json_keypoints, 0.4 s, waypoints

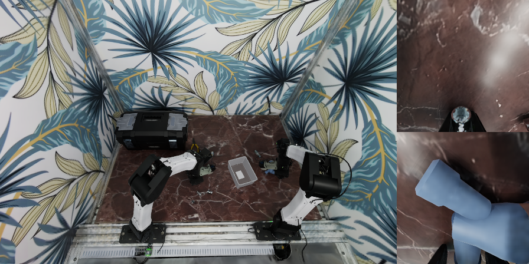R 276 -414 14, -9 -24 -97, 94 -35 0, 38. L 247 73 13, -1 0 -100, -94 -34 1, 16. Camera -91 64 896, 61 -2 -79, -2 -100 1
{"right": {"points": [286.7, -384.6, 130.1, 248.8, -403.5, 14.2, 302.9, -423.5, 14.2]}, "left": {"points": [248.8, 72.7, 133.3, 230.5, 66.8, 13.5, 264.4, 79.0, 13.1]}}

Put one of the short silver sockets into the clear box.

{"right": {"points": [290.2, -378.8, 185.4, 251.9, -398.0, 69.6, 306.4, -418.3, 69.6]}, "left": {"points": [248.8, 55.8, 195.0, 240.6, 47.1, 75.2, 260.1, 54.2, 75.1]}}
